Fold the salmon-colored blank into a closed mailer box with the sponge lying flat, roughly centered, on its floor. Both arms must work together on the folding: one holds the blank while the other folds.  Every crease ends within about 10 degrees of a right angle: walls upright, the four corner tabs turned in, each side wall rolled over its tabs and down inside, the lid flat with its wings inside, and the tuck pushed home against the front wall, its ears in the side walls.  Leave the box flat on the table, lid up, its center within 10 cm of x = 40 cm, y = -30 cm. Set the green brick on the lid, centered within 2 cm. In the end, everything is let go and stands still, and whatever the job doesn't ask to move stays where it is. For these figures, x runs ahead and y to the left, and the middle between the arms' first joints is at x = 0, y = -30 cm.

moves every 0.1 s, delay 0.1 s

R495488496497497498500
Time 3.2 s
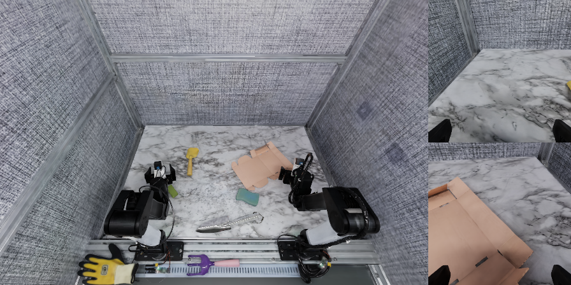C550 R603705374518540590598497481093 L431694371475516595597510524093

R491475492494494497500
R485466489491488494500
R480467489487484492500
R473486483480481490500
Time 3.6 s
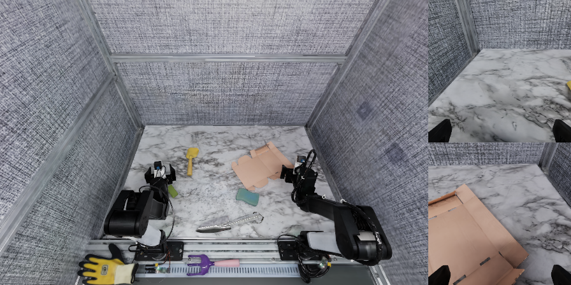C550 R601693372514540590599493488093 L431694371475516595597510524093

R468503477475480490500
R465511474475479489500
R466511474476480489500
R467509475478480489500
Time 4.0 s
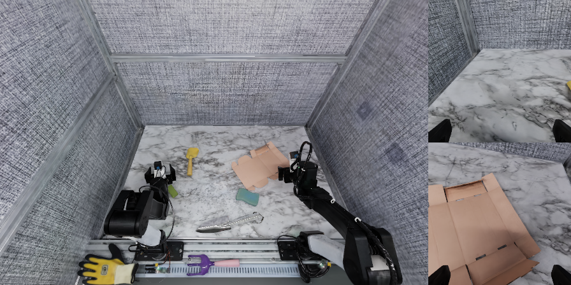C550 R590693367501558581598483511093 L431694371475516595597510524093

R467505476480480489500
R468503477481480489500
R469503477481480489500
R470504477481481489500
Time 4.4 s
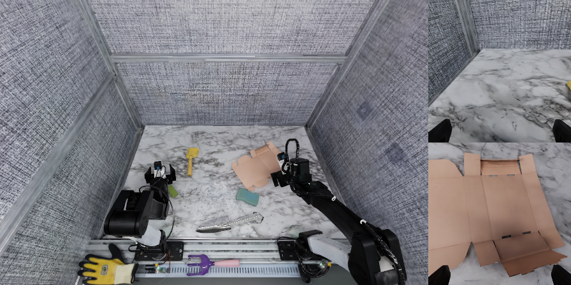C550 R580693362493572569591477534093 L431694371475516595597510524093

R470506475480481489500
R470506474480481489495
R471505475481481489495
R472505475481481489500
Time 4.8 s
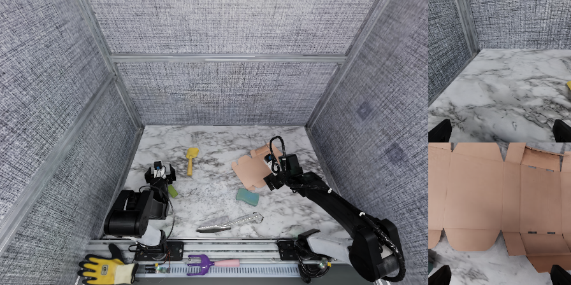C550 R569694356488584553580477555089 L431694371475516595597510524093

R473505474481482489500
R473506474480482489500
R474507473480481489500
R475510473480481489500
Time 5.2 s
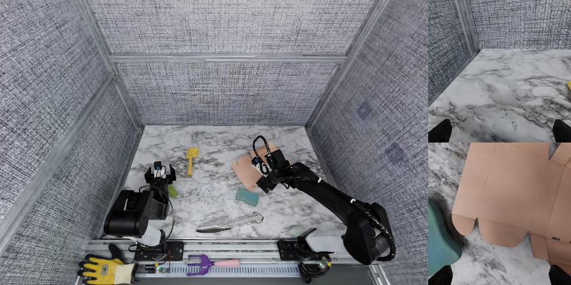C550 R559695352488593536566480573089 L431694371475516595597510524093

R477513472480481489500
R486509477485487491500
R489510479486487492500
R491509481487488492500
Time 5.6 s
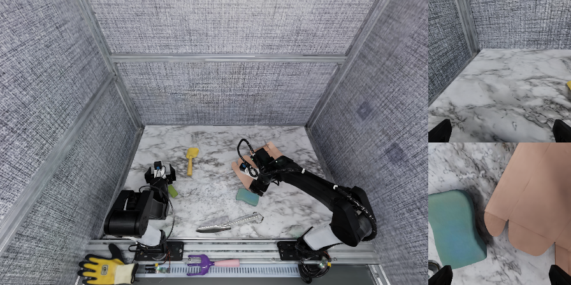C550 R552699347492597521552486584089 L431694371475516595597510524093

R488510482487488493500
R492508484489491494500
R495507485490492495500
R497505486491492495500
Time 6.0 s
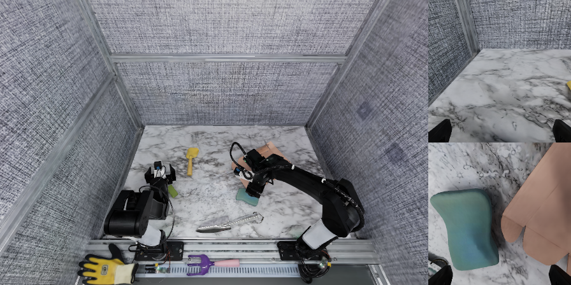C550 R548702345495599512544491589089 L431694371475516595597510524093

R495505487491492495500
R496506486491492495500
R496506486491493495500
R497506486491493495500
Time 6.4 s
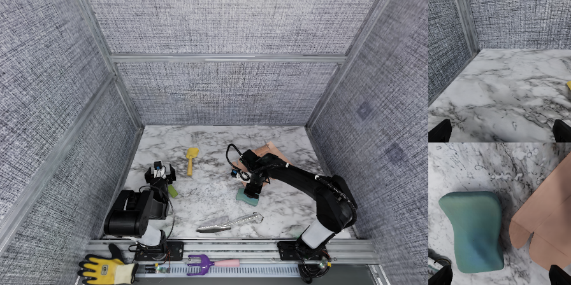C550 R545704344497600507538494592089 L431694371475516595597510524093

R497505487491494496500
R500503488492495496500
R502501489494496497500
R503499489495497497500
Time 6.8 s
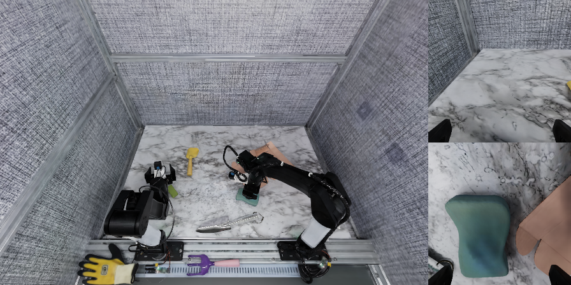C550 R544705343499600504535497594089 L431694371475516595597510524093

R503499489495498498500
R503499489495498498500
R503499489495498498500
R502499491496498498500
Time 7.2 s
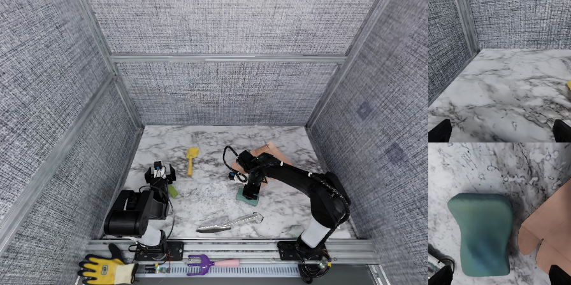C550 R544705342500600502534498594089 L431694371475516595597510524093

R502499494497499498500
R501500497
hold
hold
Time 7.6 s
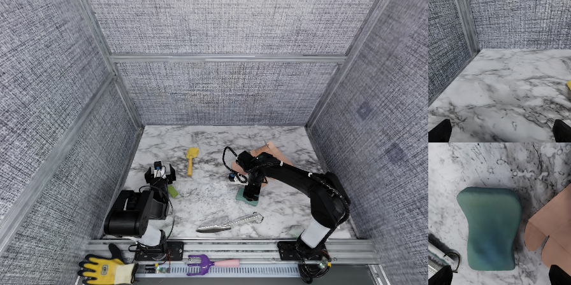C550 R545705341501600499533500595089 L431694371475516595597510524093

hold
hold
hold
R497510498500501500484
R495518496500502500484
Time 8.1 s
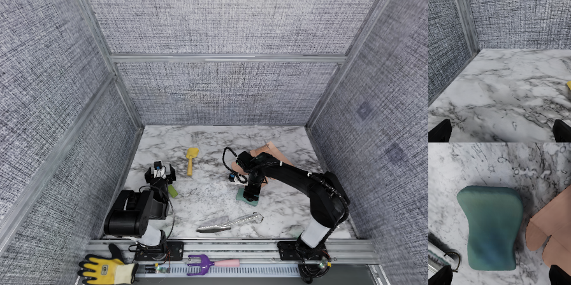C550 R545705340501600499532501595082 L431694371475516595597510524093

R494523494500503500492
R497523494500503500500
R498520497501504501500
R499517500501503501500
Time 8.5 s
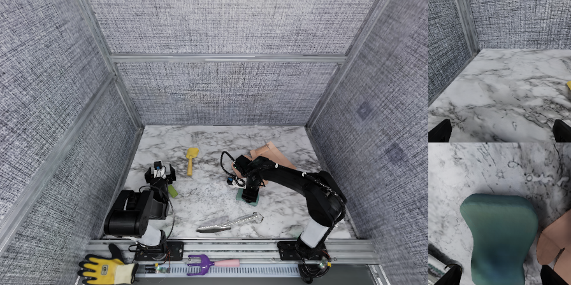C550 R543711339502600499533501595073 L431694371475516595597510524093

R500515500501503501500
R500515500
R501514499
R501515499
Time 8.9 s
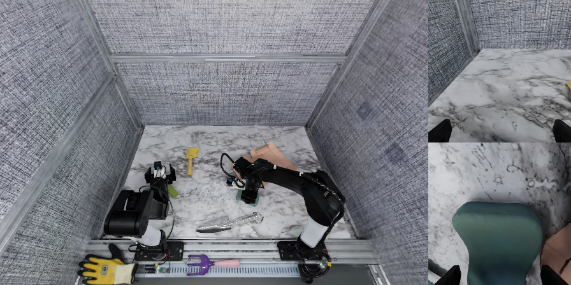C550 R543714339501600499533500594073 L431694371475516595597510524093

R501514498
R501511498500502500484
R501508498500502500484
R502506498500502500491
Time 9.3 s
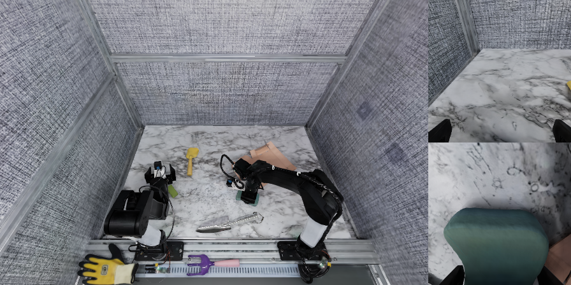C550 R542716339501600500534500594059 L431694371475516595597510524093

R503505497
R503505497
R502504498
R501502499500501500485
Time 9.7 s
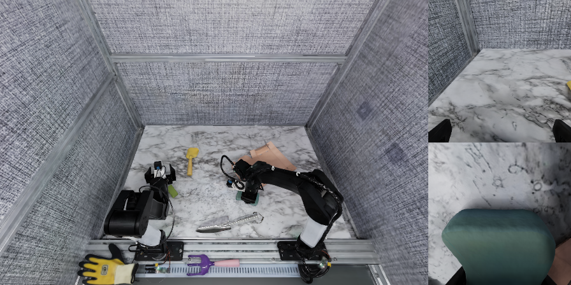C550 R543717339501600499535500594058 L431694371475516595597510524093

R500501500500500500485
R501501499500500500490
R501500500500500500492
R501500499500500500493
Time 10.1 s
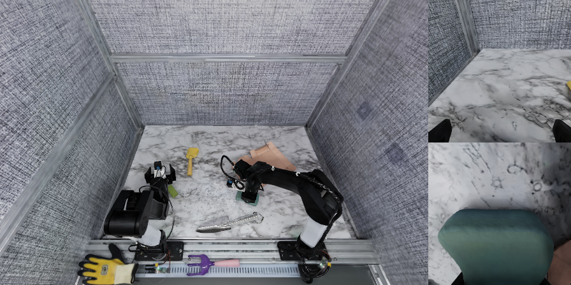C550 R543718339501600500535500594051 L431694371475516595597510524093

R501499500500500500493
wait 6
R500485500
R501471500
R504462501
R507457503501502501490
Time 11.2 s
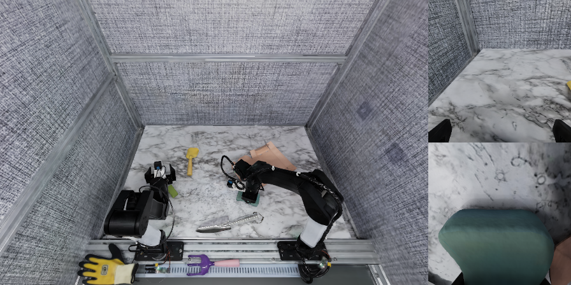C550 R543714338502600498535501594051 L431694371475516595597510524093

R516465502502506501490
R525474500501510500490
R536484499500515500504
R543490498500518500500
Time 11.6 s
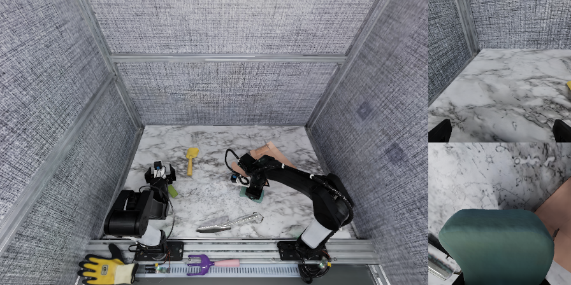C550 R549706339501600499542500591050 L431694371475516595597510524093

R535495497500515500500
R533495498501516500500
R534495500501517500500
R533495500501516500500
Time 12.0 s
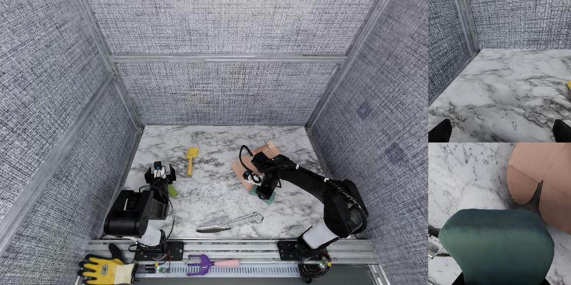C550 R562705337501600498558501582050 L431694371475516595597510524093

R537495502502517500500
R538495501502518500500
R535496501501516500500
R537496503501517500500
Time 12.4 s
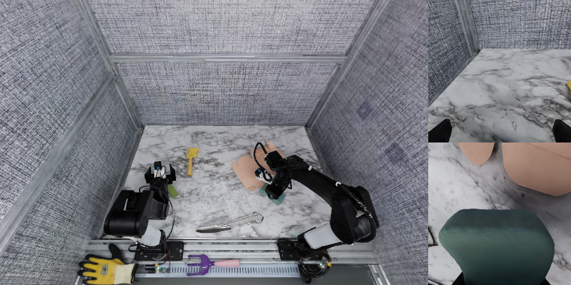C550 R574704337501600498573501568050 L431694371475516595597510524093

R538497504501517500500
R534498503501515500500
R536497505502515500500
R537497507502515500500
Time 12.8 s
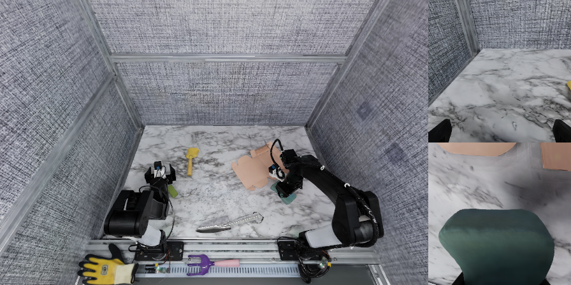C550 R586704339500600498585501552050 L431694371475516595597510524093

R533498507502513500500
R535498510502514500500
R536499513502515499500
R533499515502513499500
